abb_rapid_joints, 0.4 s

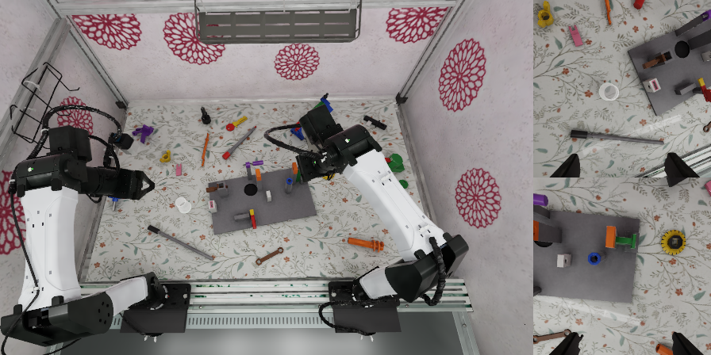R joints 28 91 95 -75 5 11, 306 -156 248, 33 7 -94, 27 -96 2, 60. L joints 12 75 85 -83 21 20, 253 295 269, 34 -29 -89, -24 -95 22, 61. Camera -42 -35 905, 44 1 -90, -1 -100 -2
T_ROB_R: MoveAbsJ [27.8,90.9,94.6,-75.2,4.7,11.3], vmax, fine, tool0;
T_ROB_R: g_MoveTo 60.1;
T_ROB_L: MoveAbsJ [12.0,74.6,84.5,-83.3,20.9,19.9], vmax, fine, tool0;
T_ROB_L: g_MoveTo 61.2;

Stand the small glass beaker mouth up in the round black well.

T_ROB_R: MoveAbsJ [37.3,96.0,97.1,-70.1,13.7,21.8], vmax, fine, tool0;
T_ROB_R: g_MoveTo 59.8;
T_ROB_L: MoveAbsJ [12.0,74.6,84.5,-83.2,20.9,19.9], vmax, fine, tool0;
T_ROB_L: g_MoveTo 60.4;
